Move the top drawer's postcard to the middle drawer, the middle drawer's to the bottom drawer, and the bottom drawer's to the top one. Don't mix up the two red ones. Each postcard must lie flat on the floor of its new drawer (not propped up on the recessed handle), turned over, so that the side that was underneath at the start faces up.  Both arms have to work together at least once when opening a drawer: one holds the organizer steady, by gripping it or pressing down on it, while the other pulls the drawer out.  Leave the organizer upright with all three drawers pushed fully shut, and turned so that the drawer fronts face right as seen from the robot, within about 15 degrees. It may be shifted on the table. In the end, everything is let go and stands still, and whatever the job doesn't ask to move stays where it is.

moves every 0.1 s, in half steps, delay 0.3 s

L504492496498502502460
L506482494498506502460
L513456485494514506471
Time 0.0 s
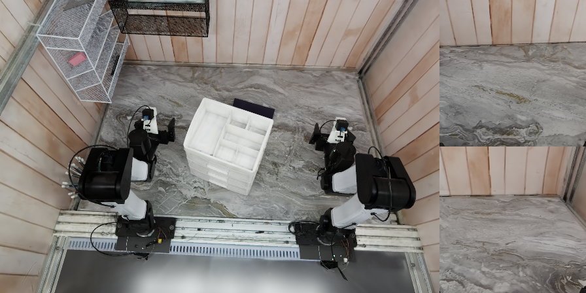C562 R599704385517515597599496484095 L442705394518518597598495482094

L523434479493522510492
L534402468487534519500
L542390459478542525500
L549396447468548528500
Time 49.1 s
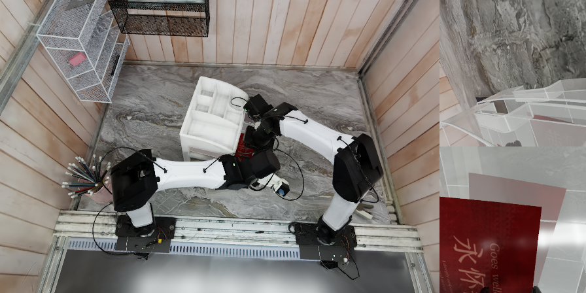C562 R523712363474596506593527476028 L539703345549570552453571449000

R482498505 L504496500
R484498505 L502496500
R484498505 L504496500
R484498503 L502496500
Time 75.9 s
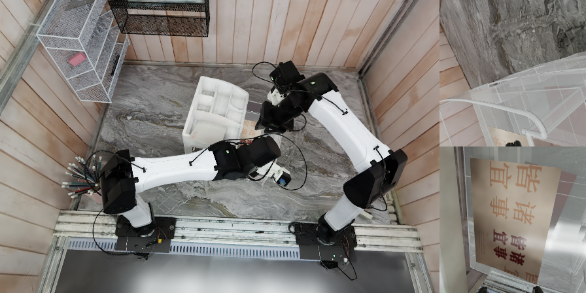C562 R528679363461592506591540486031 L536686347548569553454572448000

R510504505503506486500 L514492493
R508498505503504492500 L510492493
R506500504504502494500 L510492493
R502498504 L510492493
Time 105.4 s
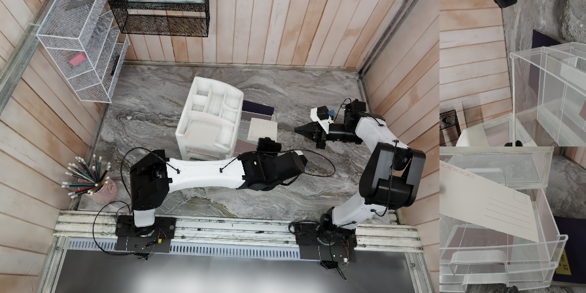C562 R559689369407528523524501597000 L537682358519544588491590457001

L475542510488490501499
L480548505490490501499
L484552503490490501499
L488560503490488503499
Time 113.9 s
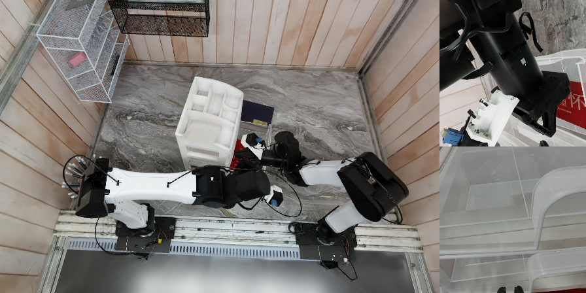C562 R511705356410534529532504595014 L526682332547561564465579450034

R587486511494472472500
R568492498493474476500
R549498487493474482500
R521512477491478489500
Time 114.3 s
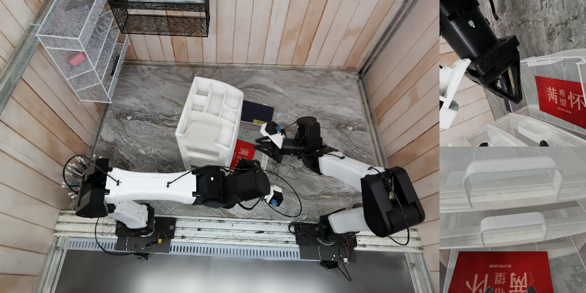C562 R528700363414542529532501595022 L526682332547561564465579450034

R505512480494484496500
R495504488498488500500
R494496500502492504500
R494492506504494504500
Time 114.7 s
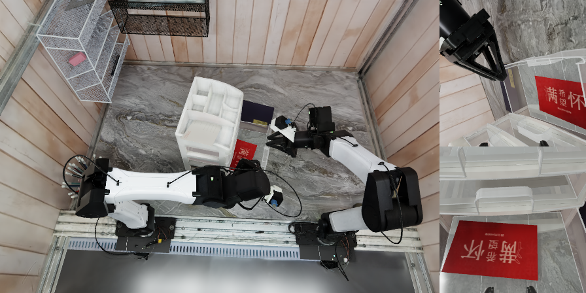C562 R537700362417552521525502597022 L526682332547561564465579450034

R493490510506496504500
R495490510506496504500
R495492510506498504500
R497494508
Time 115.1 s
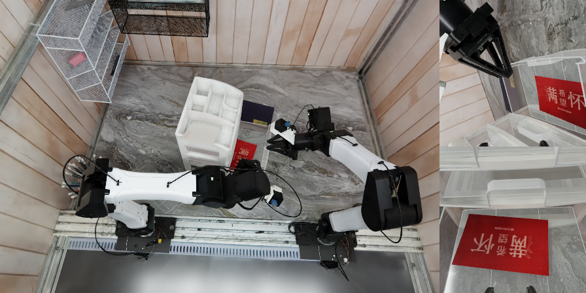C562 R537701360417553517522504597022 L526682332547561564465579450034

R498496506
R500498504
hold
hold
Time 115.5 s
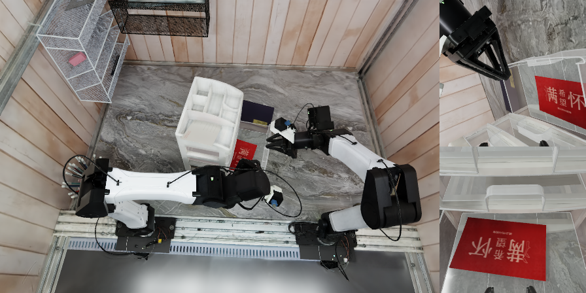C562 R536700361416551517521502598022 L526682332547561564465579450034

hold
hold
R498502498492508499507 L500512508498502500466
R496504498484514497507 L503524516498504502466
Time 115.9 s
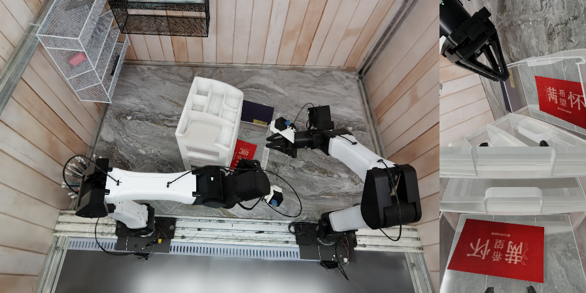C562 R536699362415550518521501598022 L526682332547561564465579450034

R492510497463536492500 L508548530496510504486
R490514497447554485500 L515562545494512502500
R488516495435570482500 L522578557492516502500
R494520496429580480500 L530582558492520502500
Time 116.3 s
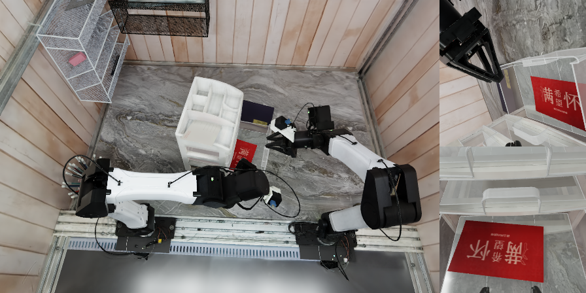C562 R536700362416551518524505597028 L525685333547563562464578449000

R500524500421588479500 L537574552494522498500
R502522502418594477500 L541564544496524494500
R504518504420594477500 L540550528498520492500
R506526500418592477500 L537540516501516490500
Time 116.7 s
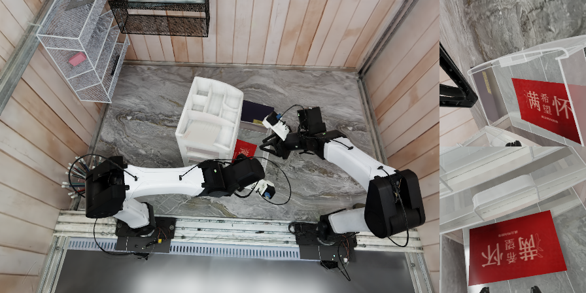C562 R531701361425562522549529582028 L524701342543569557457572445000

R510538495414594473500 L533528508503512490500
R509538489414594473500 L526524506503508490500
R507540488424584469500 L523518509503504492500
R509544483436574466500 L521516509503504492500
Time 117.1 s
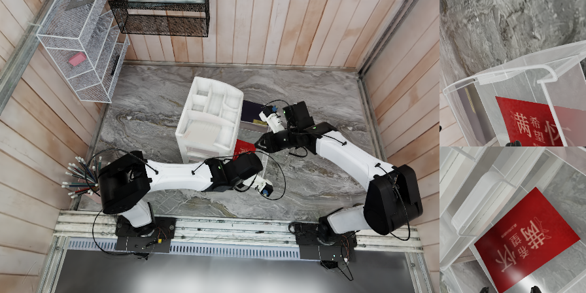C562 R529702363439576522576549542028 L527712347546572552453570446000

R511558485453554459500 L522512507504502494500
R513568485467538452500 L524510504504502494500
R515560489481524457500 L534502500504502494500
R518544495492516462500 L540502494
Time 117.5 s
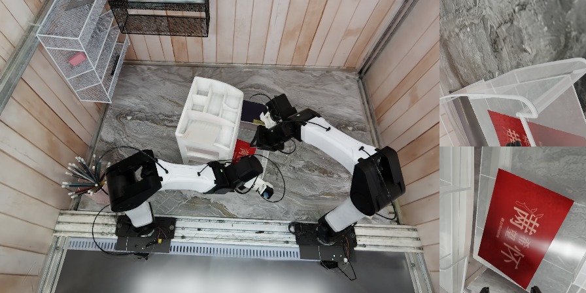C562 R527708363454588511588546495028 L529717347548571552453570447000

R522524497498512474500 L542500491
R520510501501508480500 L545500487
R518506501501506486500 L537498488
R514504499501504488500 L529500490
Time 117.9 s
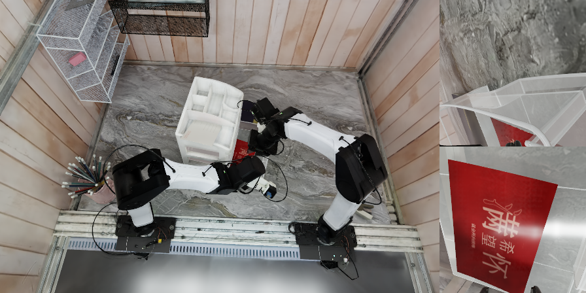C562 R526717361470595503593530481028 L533718348549569553455573448000

R514506499501504488500 L517500491
R514506499501502488500 L512500493
R512506499501502490500 L510500493
R508504498502502494500 L510500493
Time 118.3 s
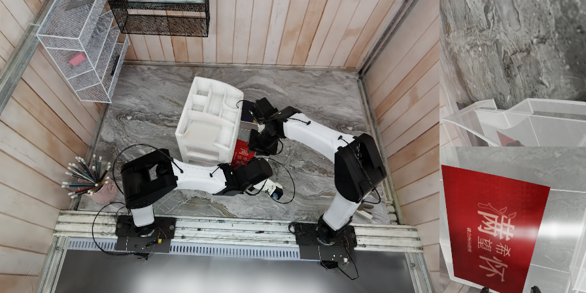C562 R527717362471596504594529479028 L537718347550568553456573448000

R504502498 L510500493
L510500493
L508500494
L508500494
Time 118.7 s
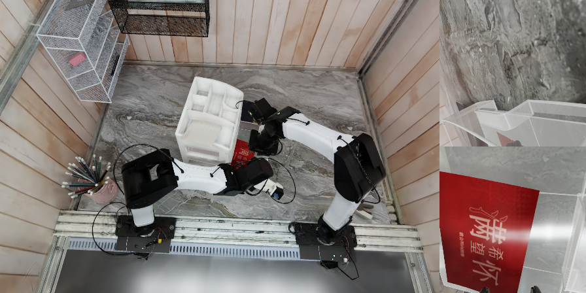C562 R528717362475597505594525479028 L537718347550568553456573448000

L508500494
L508500496
L506498496
L506498496
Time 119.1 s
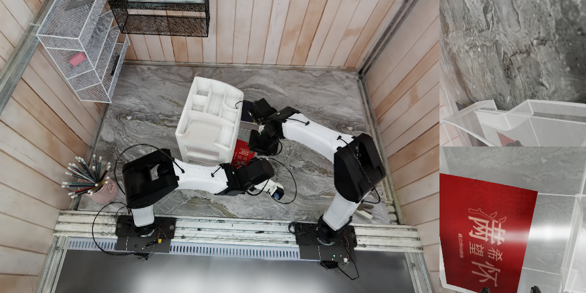C562 R528717362476597506594525478028 L538718347549569554455573448000

L506498496
L506498496
L506498496
L506496496
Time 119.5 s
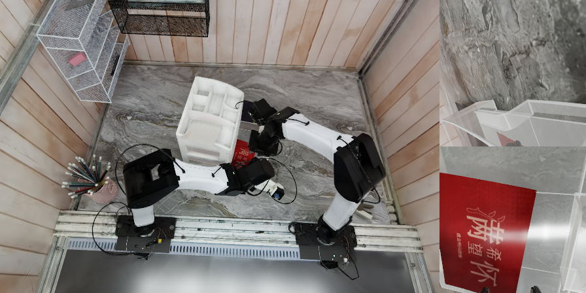C562 R528717362476597505595524478028 L538718347549569554455572448000

L506498496
L504498496
L504498498
hold
hold
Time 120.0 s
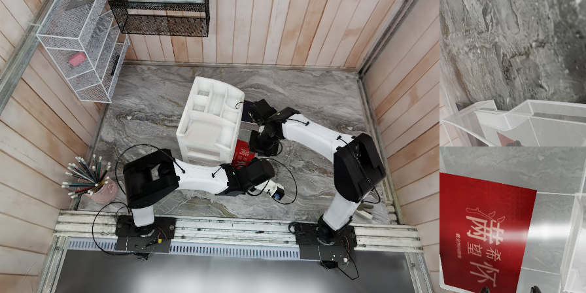C562 R528718361476597505595524478028 L538718346549569553455573448000

R502502502500500498500
R506508504
R506514504
R508518503
R508518505500500498500
R505518510
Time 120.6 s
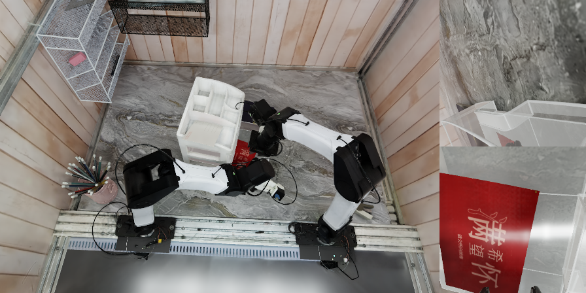C562 R529718361477597505595524478028 L538718346550569553455573448000

R503520510
R503524510
R503526510
R501528512
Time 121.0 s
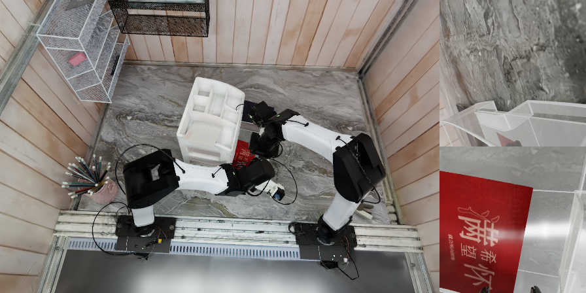C562 R529720360477597504595523478028 L538718346550569553455573448000

R501528512
R503532510
R503536510
R502536508
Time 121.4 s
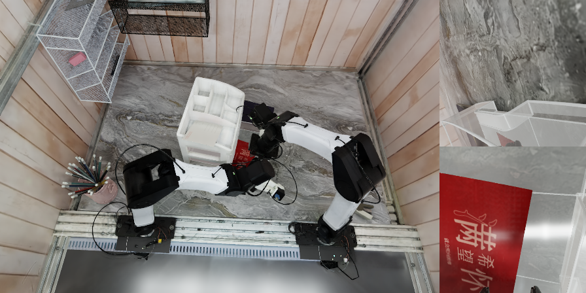C562 R529721360477597505595524478028 L538718346550569553455573448000

R503534510
R503532510
R503530510
R504532508
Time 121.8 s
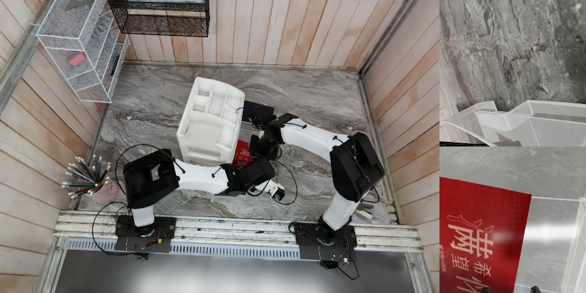C562 R529724360477597505595524478028 L538718346550569553455573448000

R504532508
R504532508
R504532508
R504532508
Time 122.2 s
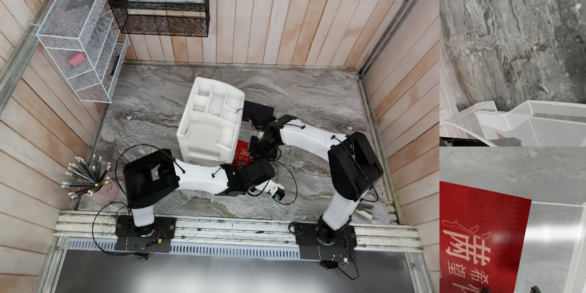C562 R529726360476597505595524478028 L538718346550569553455573448000

R504532508
R504532508
R504534508
R504532508
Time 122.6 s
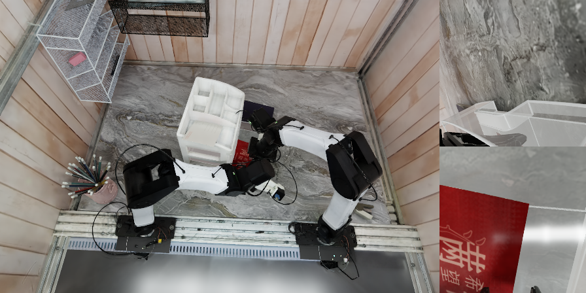C562 R529728360476597505595524478028 L538718346550569553455573448000

R500500500500500500500 L498498504
L498498504
L498498504
R502502504 L498498504
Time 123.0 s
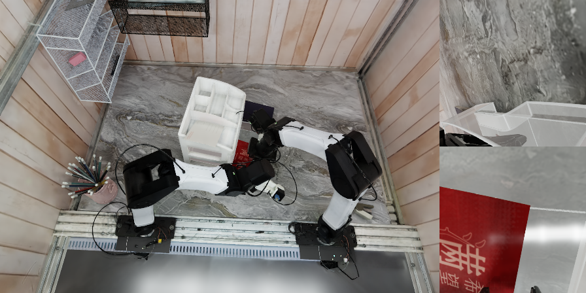C562 R529728361476597505594524478028 L539719345550569552454572448000

R497504510500500498500 L498498504
R489508517498500496500 L498498504
R485506517 L500498504
R483508517
R485510509
R484510507498500500500 L502502500
R485510509 L502500500
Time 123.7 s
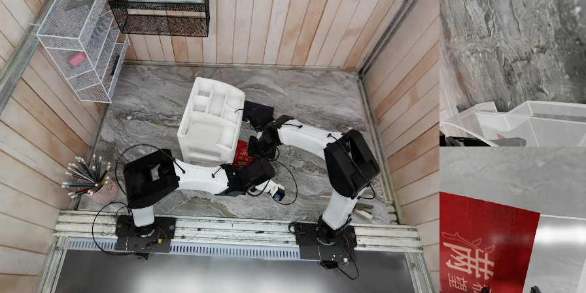C562 R528728362476597505594524478028 L539718346550568553455573448000

R483510509500502502500
R481510509
R479510509500502504500
R479510511
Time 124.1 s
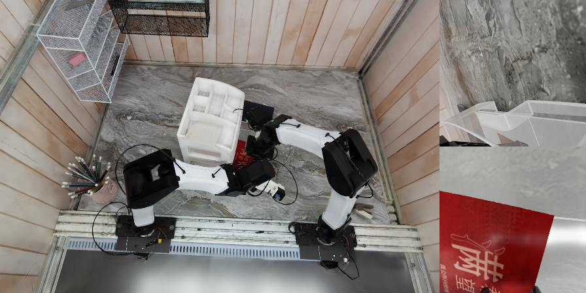C562 R526728362476597505595524478028 L539718346550568553455573448000

R477508513500500506500
R477508513500500508500
R473508514501500510500
R473508512503500510500
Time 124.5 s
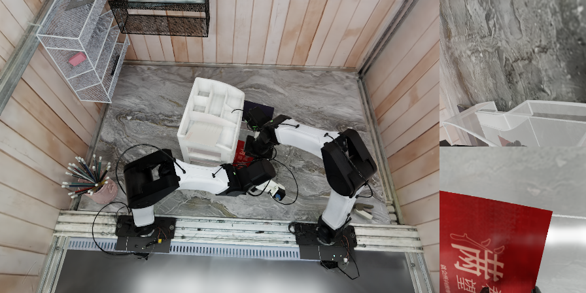C562 R525728362476597506594525478028 L539718346550569553455573448000

R473510512501500510500
R475508510500500508500
R476508505
R478508505
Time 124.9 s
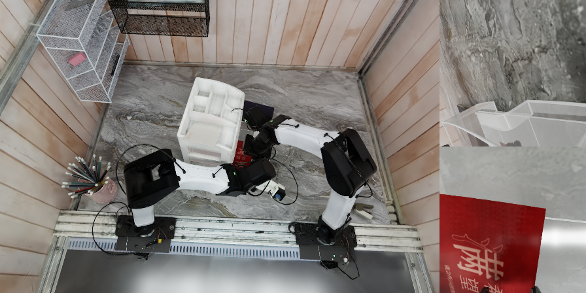C562 R523727364472596507593529478028 L539718346550569553455573448000

R480506505
R482506507
R482506507
R482506507
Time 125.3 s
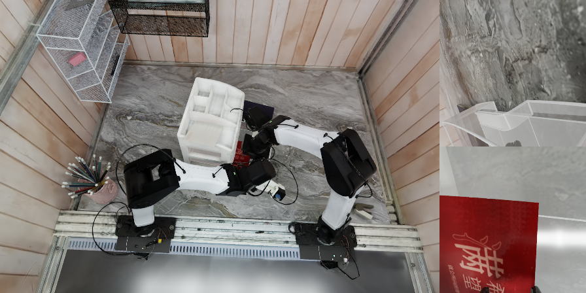C562 R522727364471595508593530478028 L539718346550569553455573448000

R482506507
R482506507
R484506507
R484504507
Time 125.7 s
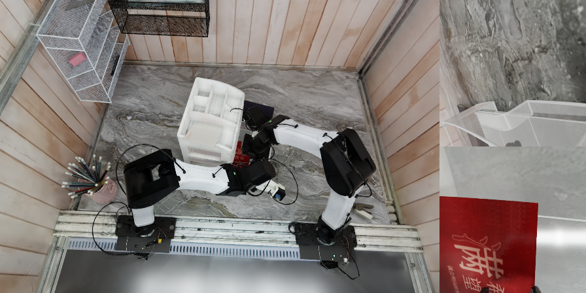C562 R522727364471596507593530477028 L539718346550569553455573448000

R486504507
R486502505
R488502505
R488502505
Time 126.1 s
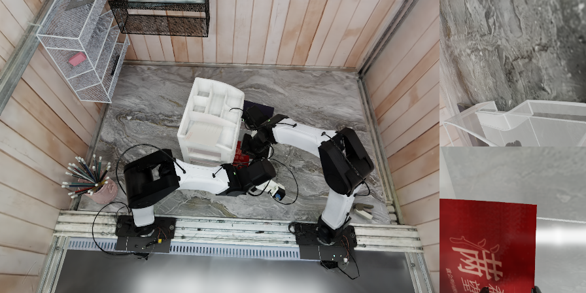C562 R522727364472596506593529477029 L539718346549569554455573448000

R488490505502498508500
R488480505505498512500
R488472505505498518500
R488464505508498526500
R490458505510498533500
R490452505513498541500
R488446505513496543500
R488442505515496545500
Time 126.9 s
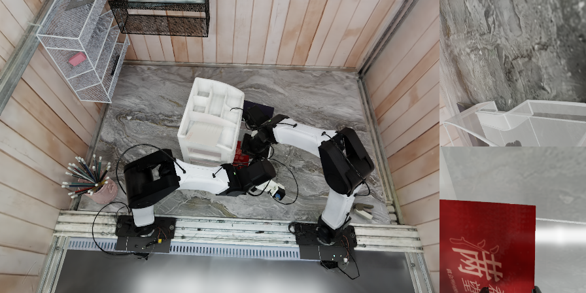C562 R521727364469595506592532476029 L539718346549569554455573448000

R486440505515494543500
R484440505517494543500
R482440505517494541500
R480440507517494541500
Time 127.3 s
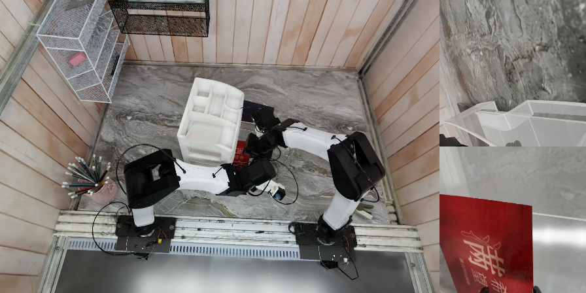C562 R522725364455589509585546475029 L539718346549568554455573448000

R478440507516494539500
R484446507514496533500
R490458505512498525492
R500468502509502517492 L496502502
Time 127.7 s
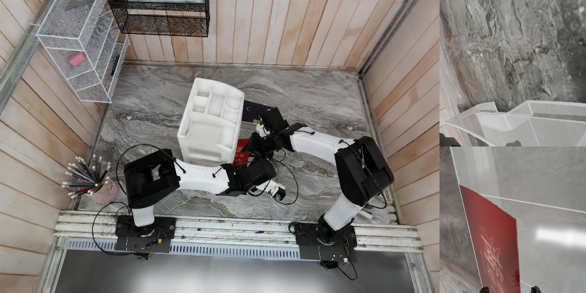C562 R519721364441580512577560478029 L539718346550569553455573448000

R504474500507502512491 L496502502
R508476498504504508495 L496502502
R510478499504504506492 L496502502
R512482497502504504494 L496502502
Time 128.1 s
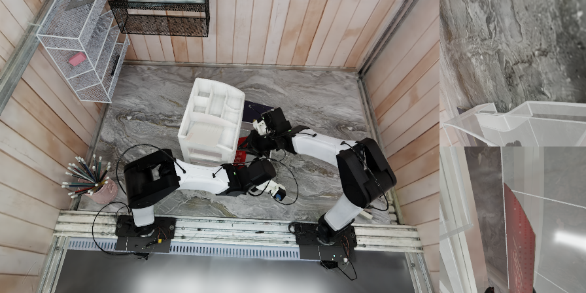C562 R515717365431571514569570483021 L539718346551569552455573448000

R516486497502504502492 L496502502
R520490495502504500495 L496502502
R522494495502504498491 L496502502
R524496495502504498494 L496500502
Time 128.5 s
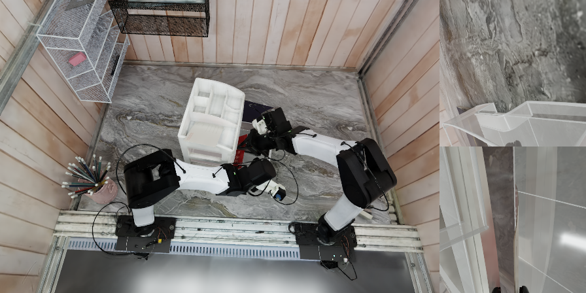C562 R514715366429569515567573484011 L539718346551569552455573448000

R520492495 L496500502
R512486495
R512484497
R512484497
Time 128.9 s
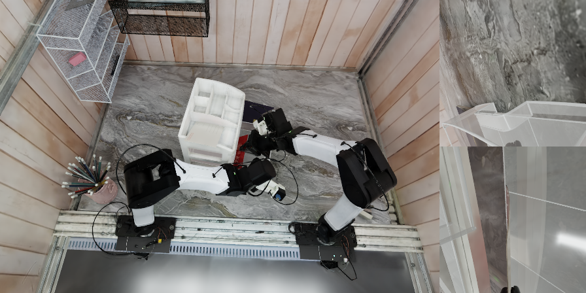C562 R515717366430570515568572483002 L539718346550569552455572448000

R512484497
R512484497
R512484497
R508486500 L496502502
R504492500 L496502502
L496502502
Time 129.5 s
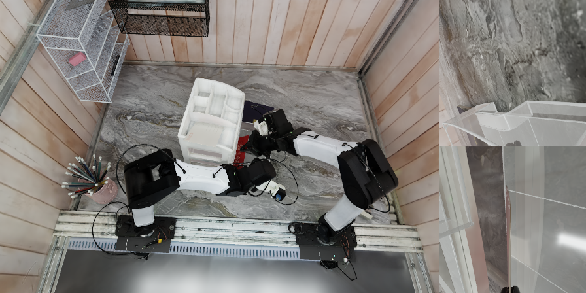C562 R516716365430570515568572484002 L539718346550569552455573448000

L496502502
R502504500
hold
hold
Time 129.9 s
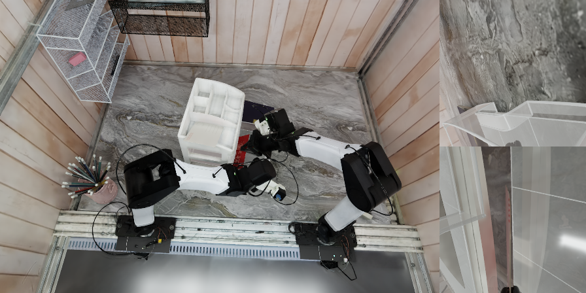C562 R516714365429569516567573484002 L539718346551568553455573448000

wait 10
R504498500 L496490500
R508494500 L494478498
R512492497 L490454493
R512488495 L483428487
R511488491 L472400466506500494500
R509492489 L466376444511498485500
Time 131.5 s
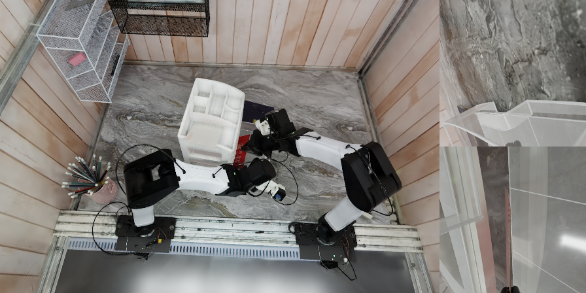C562 R517714365429569517567573483002 L539718345550569552454572448000

R513490489 L451368423515494477500
R517488487 L431380416515486477500
R535470484 L430384436506472464540
R547454481 L439376460495460450540
